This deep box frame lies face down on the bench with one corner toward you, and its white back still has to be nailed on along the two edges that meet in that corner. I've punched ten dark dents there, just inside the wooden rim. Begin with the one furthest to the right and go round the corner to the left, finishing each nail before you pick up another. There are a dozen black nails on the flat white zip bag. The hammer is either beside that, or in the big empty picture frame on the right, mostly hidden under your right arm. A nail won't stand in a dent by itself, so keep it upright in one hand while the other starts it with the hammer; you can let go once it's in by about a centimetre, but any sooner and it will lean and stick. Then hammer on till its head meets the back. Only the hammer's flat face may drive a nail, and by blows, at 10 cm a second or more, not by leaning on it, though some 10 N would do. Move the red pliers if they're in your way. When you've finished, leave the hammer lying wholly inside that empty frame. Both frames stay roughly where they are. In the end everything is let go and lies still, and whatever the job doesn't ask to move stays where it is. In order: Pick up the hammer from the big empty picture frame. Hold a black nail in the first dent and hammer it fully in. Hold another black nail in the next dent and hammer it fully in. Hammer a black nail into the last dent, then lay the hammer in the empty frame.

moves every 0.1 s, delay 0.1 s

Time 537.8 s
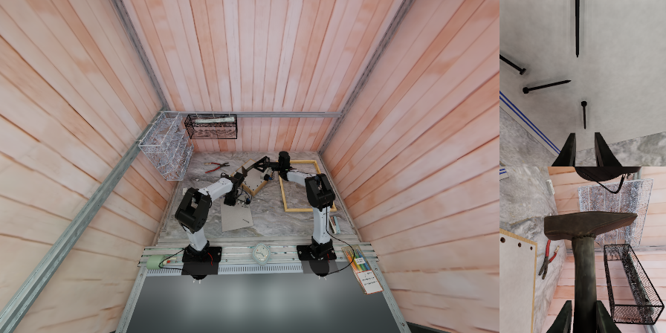C551 R513666396401506510495400508021 L476708349491600502482500402017

R502554499497499502490
R502572502494500500490
R503580503492501499490
R503578503493502499490
R504573501495502499490
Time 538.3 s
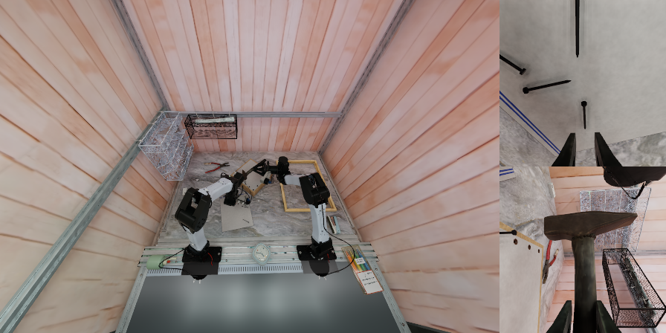C551 R512680395400503507498400507021 L476708349491600502482500402017

R504570501496502499490
R505570500496502499490
R505550500495503498490
R506535501491504496490
R506522501487504494490
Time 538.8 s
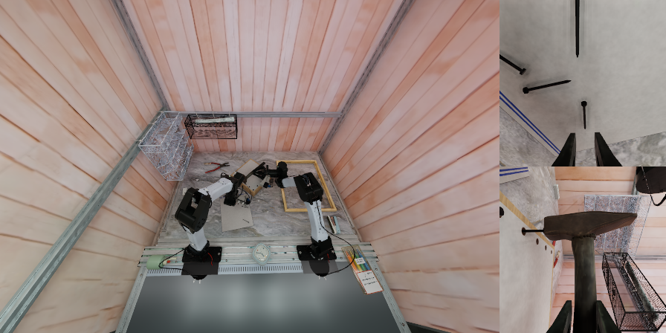C551 R512685395400498505502400499021 L476708349491600502482500402017

R506508501487504494490
R506494500488504494490
R506480501491505496490
R506470502494505497490
R505468503495505497490
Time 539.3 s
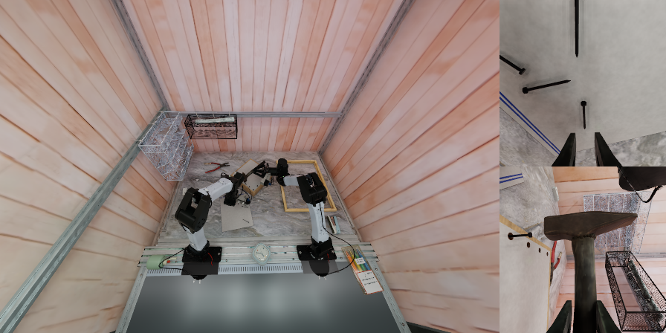C551 R512676394400502505499400505021 L476708349491600502482500402017

R504471504494505497490
R503501507494504497490
R503529508494504497490
R502552509494504497490
R502567508494504497490
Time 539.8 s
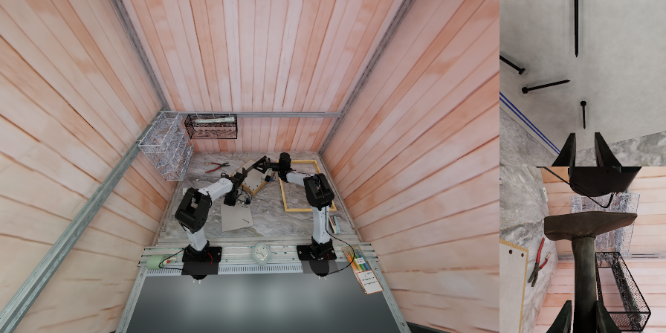C551 R512667393400502505498400504021 L476708349491600502482500402017

R503580508493505497490
R503584506493505497490
R504581505494504498490
R504575505496504499490
R504571504497504499490
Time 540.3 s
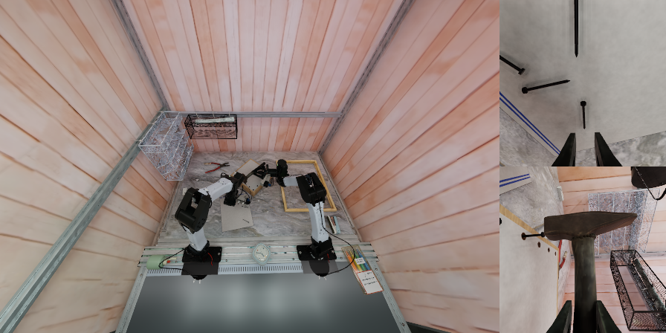C551 R512685394400503505497400507021 L476708349491600502482500402017

R504549503496504498490
R505534503491505495490
R506522503488506494490
R506508503488506494490
R506494503489506494490
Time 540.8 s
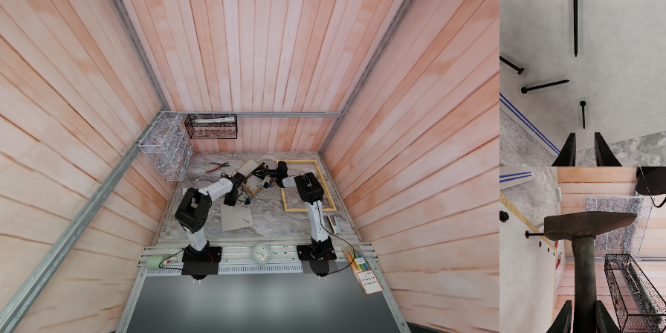C551 R512685394400501504499400503021 L476708349491600501482500402017

R505480503491506495490
R505469503494505497490
R505467503495505497490
R504469504495504497490
R503499507494504497490
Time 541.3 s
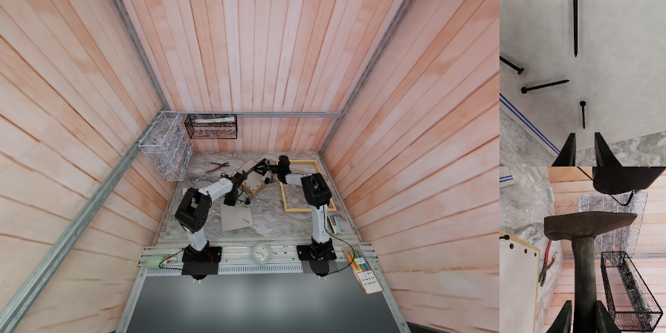C551 R512671393400503505497400506021 L476708349491600501482500402017

R502527508495504498490
R502552508494504498490
R502568508494504497490
R502581507493504497490
R503584506492504497490
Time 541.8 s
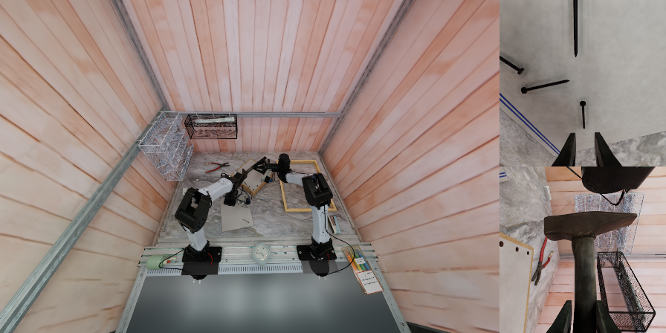C551 R512674394400503505497400505021 L476708349491600501482500402017

R504580505494504498490
R504575504496504498490
R504571503497504499490
R505549502495505497490
R505535502491505495490
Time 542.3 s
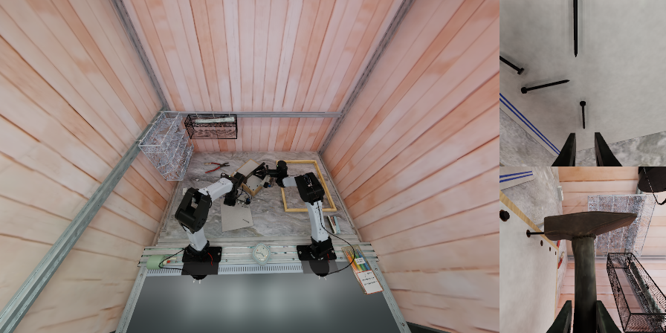C551 R512685394400500503500400500021 L476708349491600501482500402017

R505522502488506494490
R505508502488506494490
R505494502489506494490
R505480502491505495490
R505470502494505496490
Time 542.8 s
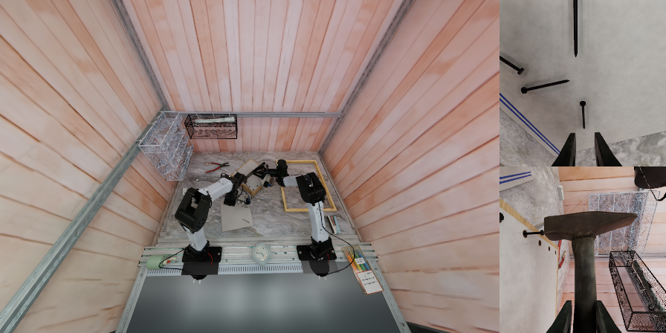C551 R512681395400504506496400506021 L476708349491600501482500402017

R504467502495504497490
R503468504495504497490
R502498506495504498490
R502527506495504498490
R502552506494504497490
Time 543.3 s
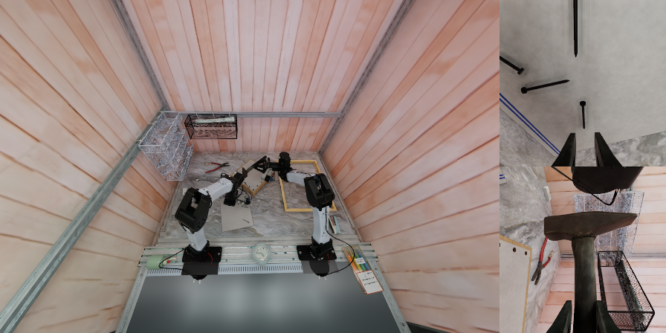C551 R512667394400504506496400505021 L476708349491600501482500402017

R502567507494504497490
R502581507493504497490
R502571505493504497490
R503567504494504498490
R503562503497503499490
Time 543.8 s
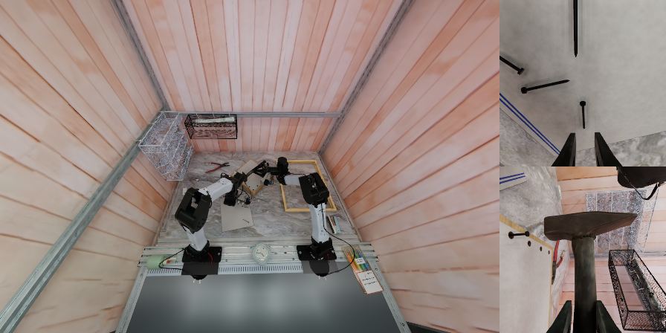C551 R512682394400506506495401509021 L476708349491600501482500402017

R503565504498503499490
R503574503496503498490
R504550501495503497490
R504535501491504495490
R505522501488505494490
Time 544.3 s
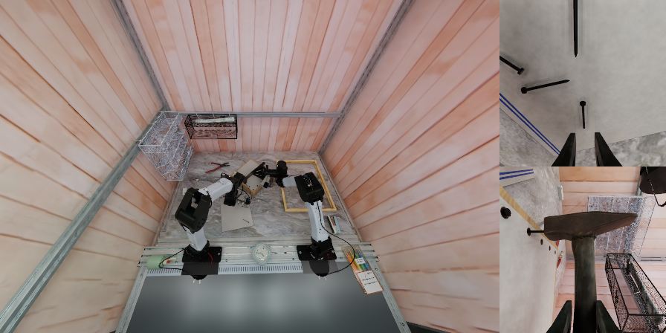C551 R512685395400501504499400500021 L476708349491600501482500402017

R505508501488505494490
R505494501489505494490
R505481501491505495490
R504470501494505496490
R504467502495504497490
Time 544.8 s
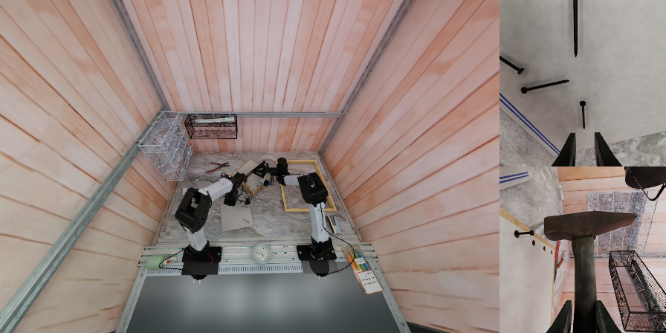C551 R512678394400505506495400506021 L476708349491600501482500402017

R503468503495504497490
R502498505495504497490
R502527505495504497490
R501552506494503497490
R501568506494503497490
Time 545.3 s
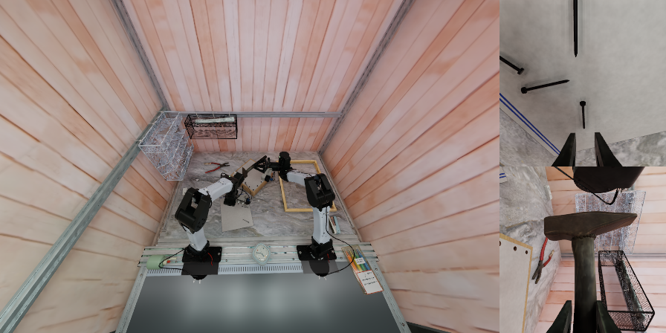C551 R513667394400505506495400504021 L476708349491600501482500402017

R501581506493503497490
R502572504493503497490
R503567503494503498490
R503561502497503499490
R503565502498503499490
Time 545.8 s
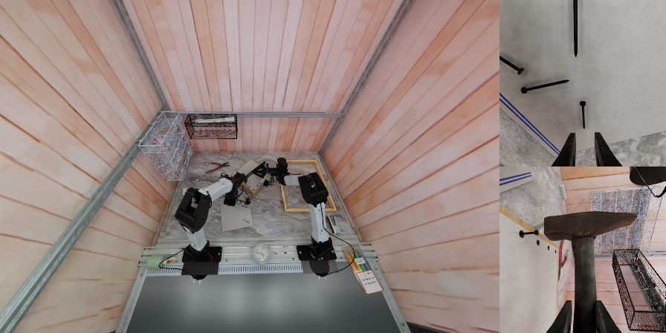C551 R512684395400506506494400506021 L476708349491600501482500402017

R503574501496503498490
R504550500494503497490
R504536500490504495490
R504524500488505493490
R504510500488505493490 L499505501
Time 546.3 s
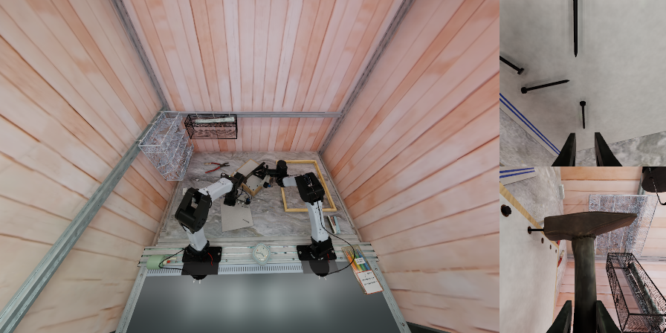C551 R512686395400502505498400500021 L476708349491600501482500402017

R504496500489505493490 L498511501
R504485500491504494490 L497514502
R504486500494504496490 L499513503
R503488500495503497490 L500512505
R502493502495503497490 L500512506
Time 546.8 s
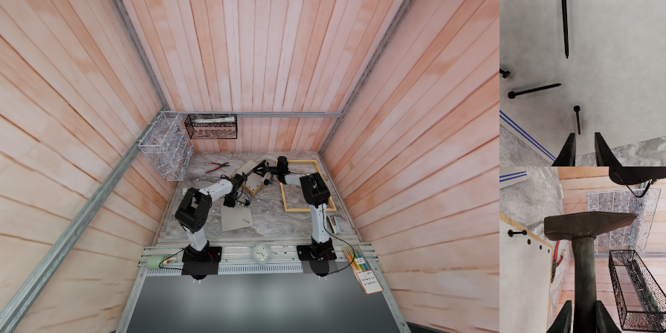C551 R512677394400507507493400506021 L476710348491600501482500402017

R501495503494503497490 L500513505
R501492504496503497490 L500512505
R501490504497503498490 L500511504
R501491504498503498490 L500510504
R501493503498502499490 L499510503
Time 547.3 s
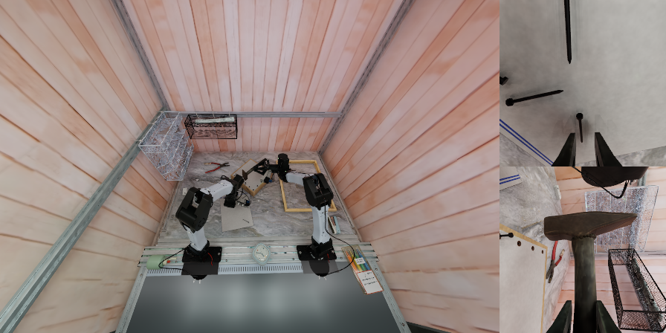C551 R513673394401509507491401509021 L476712349491600502482500402017

R501496504498502499490 L499510503
R500496504498502499490 L499510503
R501496503498502499490 L499510503
R501496503 L499509503
R501498503 L499508503
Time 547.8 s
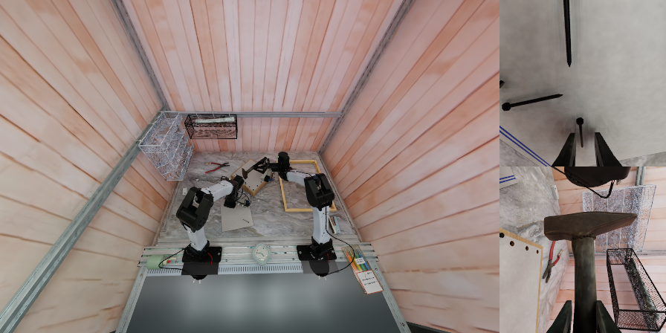C551 R513671395401510507491401510021 L476713349491600502482500402017

R500500503 L499507503
R500502503 L499507503
R501502503 L499505503
R501502503 L499503502
R500502503 L499503502
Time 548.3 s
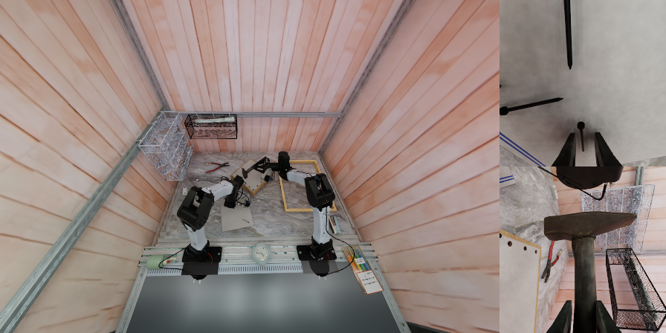C551 R513670395401510507491401510021 L476714349491600502482500402017

R500501502 L499503502
L499503502
L499503502
L499503502
L499503502
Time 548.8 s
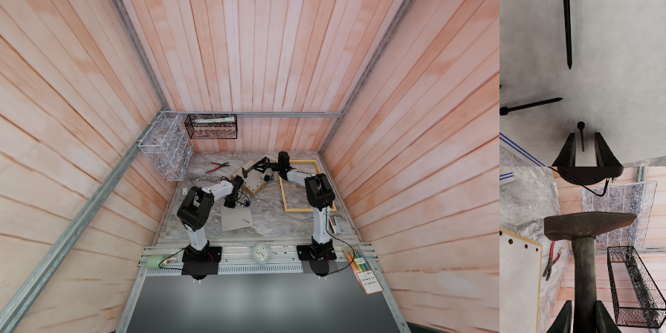C551 R513670395401511509490401511021 L476714349492600501482500402017

L499503502
L499503502
L499503502
R501500501500501501490 L499503502
R501502501500501503490 L499503502
R501517501 L499503502
R501533501 L499503502
R502551500 L499503502
R501568501 L499503502
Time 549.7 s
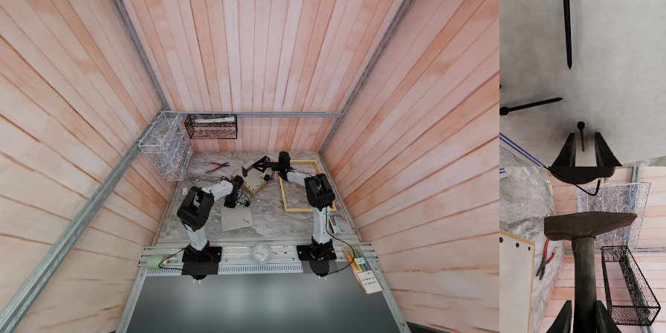C551 R513669396401507510494400507021 L476714349492600501481500402017

R501579500495500498490 L499503502
R502579499495500498490 L499503502
R502575498497500499490 L499503502
R503570497 L499503502
R503569497 L499503502
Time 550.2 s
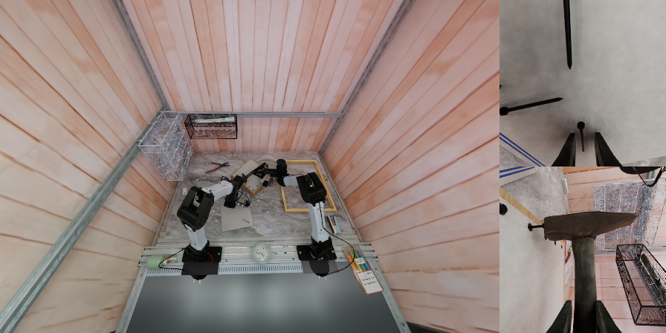C551 R512686396401505509495400507021 L476714349492600501481500402017

R504546496496501497490 L499503502
R505524496492502495490 L499503502
R505504496490503493490 L499503502
R505483496490503493490 L499503502
R505462496493503494490 L499503502
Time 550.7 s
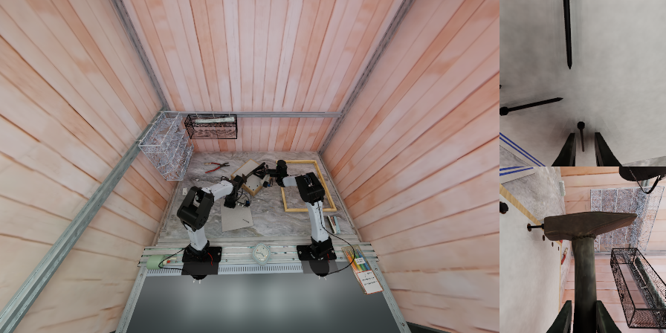C551 R512685396400506508495400508021 L476714349492600501481500402017

R504446497496502496490 L499503502
R503478498498502497490 L499503502
R502516501498501498490 L499503502
R501554502495501497490 L499503502
R501574502494501497490 L499503502
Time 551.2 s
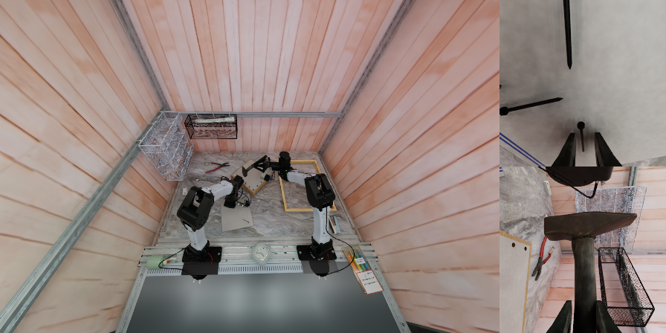C551 R513668395401506509495400505021 L476714349492600501481500402017

R501584501494501497490 L499503502
R502584500495501497490 L499503502
R502577500497501498490 L499503502
R502570499 L499503502
R503568498 L499503502
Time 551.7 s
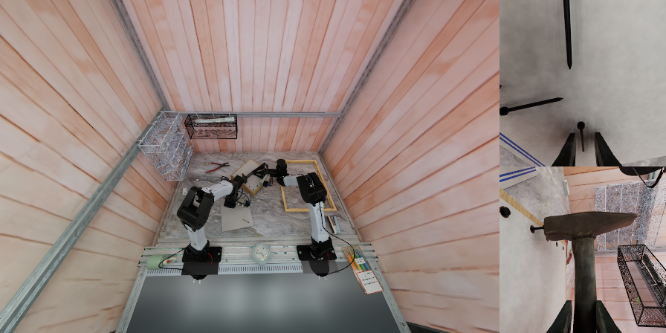C551 R512687396401506508494400508021 L476714349492600501481500402017

R504546497497502497490 L499503502
R504524497493503495490 L499503502
R505503497490504493490 L499503502
R505483497491504493490 L499503502
R505462496493503494490 L499503502
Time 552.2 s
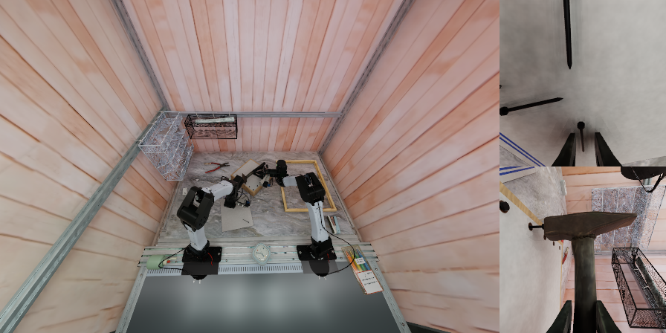C551 R512685396401507509494401508021 L476714349492600501481500402017

R504447496497502496490 L499503502
R502478498498501497490 L499503502
R501516501498501498490 L499503502
R501553501495501497490 L499503502
R501574501494501497490 L499503502
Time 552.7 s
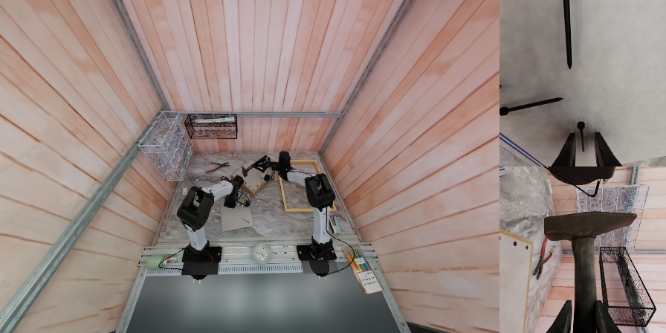C551 R513668396401507510494400505021 L476714349492600501481500402017

R501584501494501497490 L499503502
R501584500495501497490 L499503502
R502577499497501498490 L499503502
R502570498 L499503502
R502569498 L499503502
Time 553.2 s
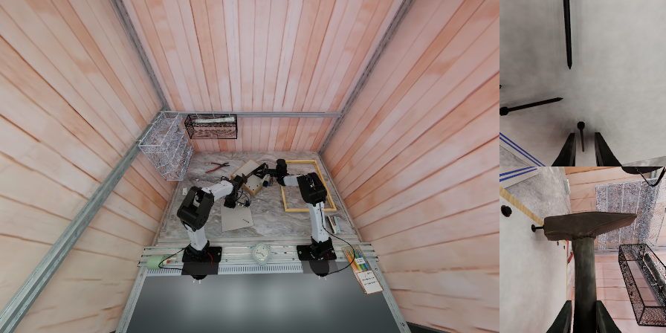C551 R512687396401507509494401508021 L476714349492600501481500402017

R503546497497501497490 L499503502
R504524496493502495490 L499503502
R505504496490503493490 L499503502
R505483496490503493490 L499503502
R504463496493503494490 L499503502
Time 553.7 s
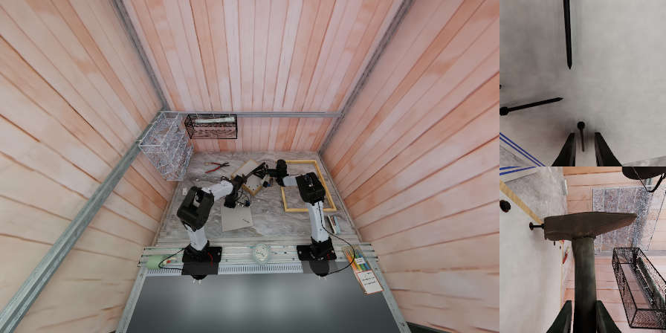C551 R512686396401507508494400507021 L476714349492600501481500402017

R503447496496502496490 L499503502
R502478498498501497490 L499503502
R501515500498501498490 L499503502
R501552500496501497490 L499503502
R500573501494501497490 L499503502
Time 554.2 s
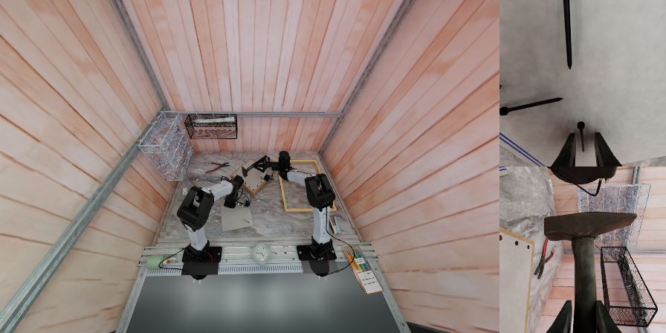C551 R513669396401508510493400506021 L476714349492600501481500402017

R500584501494501497490 L499503502
R501584500495501497490 L499503502
R501578498497500498490 L499503502
R501571498 L499503502
R502569497 L499503502
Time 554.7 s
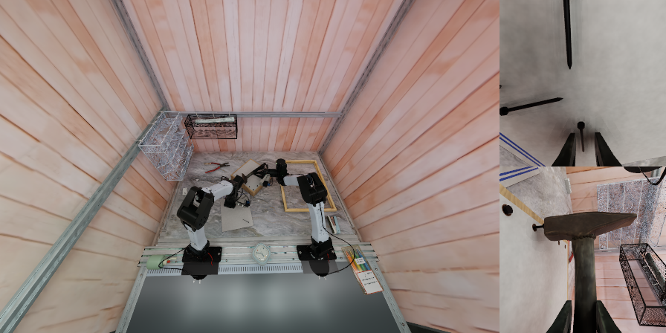C551 R512687396401508509493401508021 L476714349492600501481500402017

R503546497497501497490 L499503502
R504524496493502494490 L499503502
R505504496490504493490 L499503502
R505483496490503493490 L499503502
R504463495493503494490 L499503502
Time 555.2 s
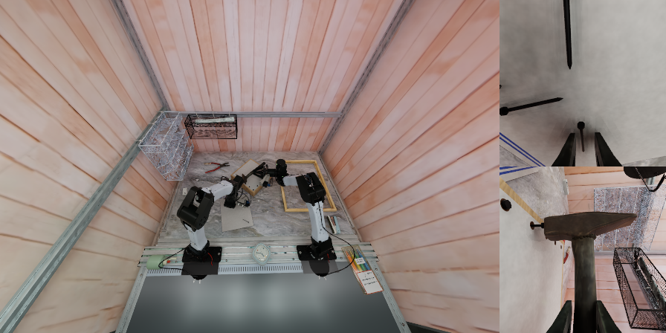C551 R512685396401508509492401508021 L476714349492600501481500402017

R503447495496501496490 L499503502
R502478498498501497490 L499503502
R501514500 L499503502
R501552500496501497490 L499503502
R500573500494501497490 L499503502
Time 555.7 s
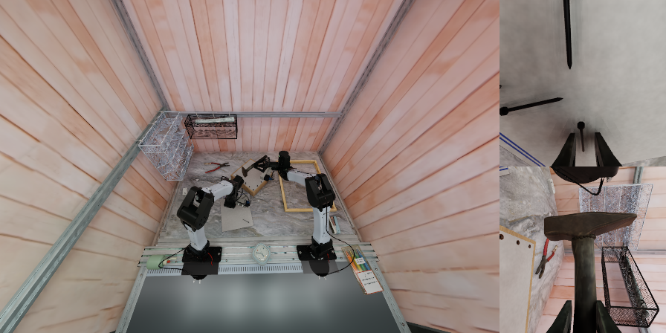C551 R513669396401509510492400506021 L476714349492600501481500402017

R500584500494500497490 L499503502
R501570499495500497490 L499503502
R501563498497500498490 L499503502
R502557498 L499503502
R501563498 L499503502
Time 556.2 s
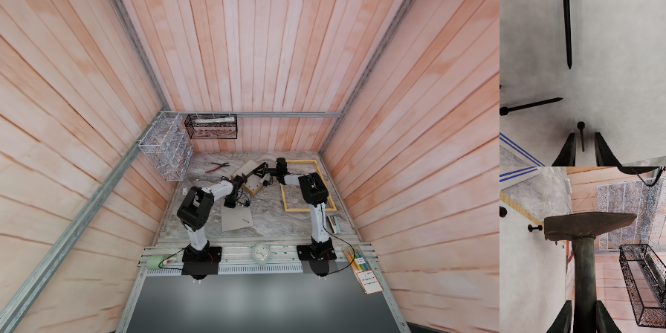C551 R512686396401511510490401511021 L476714349492600501481500402017

R502573496 L499503502
R503548496496501496490 L499503502
R504526495492502494490 L499503502
R505506496490503492490 L499503502
R505486495490503492490 L499503502
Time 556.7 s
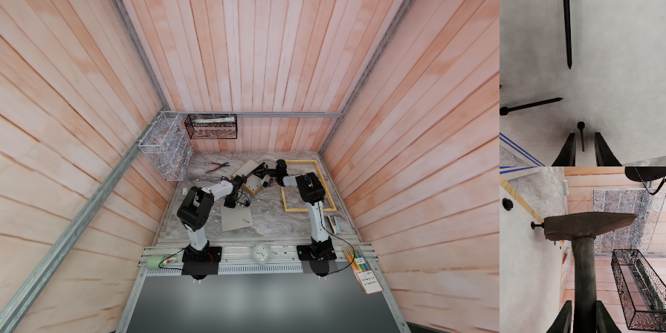C551 R512687397401508508493400505021 L476714349492600501481500402017

R505465495493503493490 L499503502
R504448496496502495490 L499503502
R503461497498501497490 L499503502
R501483499498500497490 L499503502
R501509498496500497490 L499503502
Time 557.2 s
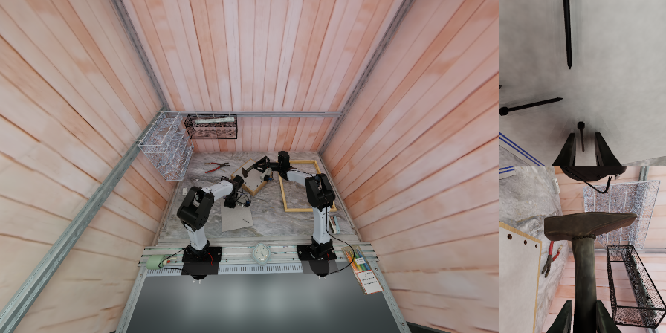C551 R513667396401511511490401506021 L476714349492600501481500402017

R501523499494500496490 L499503502
R501522500495500497490 L499503502
R500519500497500498490 L499503502
R500517500 L499503502
R500516500 L499503502
